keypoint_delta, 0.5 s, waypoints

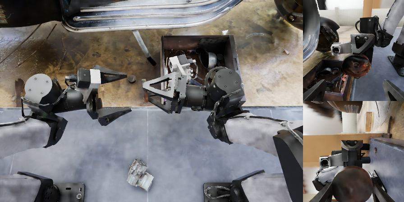R -4 532 240, -99 1 14, 1 100 -2, 60. L -66 530 236, 99 0 16, 16 -1 -99, 92. Camera 884, 1 93 37, 100 -1 0

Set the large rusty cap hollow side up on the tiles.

R501500501499510499499488500 L525499500499500499499501499
